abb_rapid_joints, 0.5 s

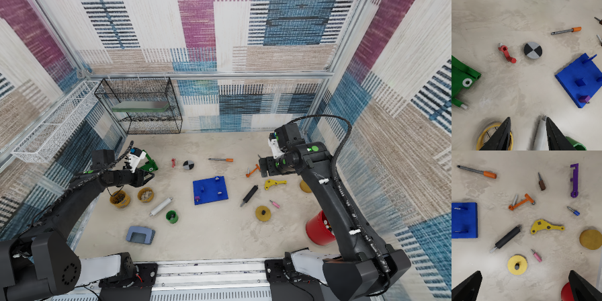R joints 11 77 84 -70 2 3, 304 -247 246, 43 6 -90, 13 -99 0, 91. L joints 10 79 57 -36 34 22, 344 268 154, 51 -47 -72, -45 -86 25, 38. Camera -45 -60 794, 62 -1 -78, -3 -100 -1
T_ROB_R: MoveAbsJ [11.2,77.2,84.2,-70.3,1.8,3.4], vmax, fine, tool0;
T_ROB_R: g_MoveTo 91.4;
T_ROB_L: MoveAbsJ [10.1,78.5,56.5,-35.9,34.1,22.0], vmax, fine, tool0;
T_ROB_L: g_MoveTo 37.8;

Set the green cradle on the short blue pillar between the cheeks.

T_ROB_L: MoveAbsJ [19.9,92.1,53.4,-17.5,53.7,38.8], vmax, fine, tool0;
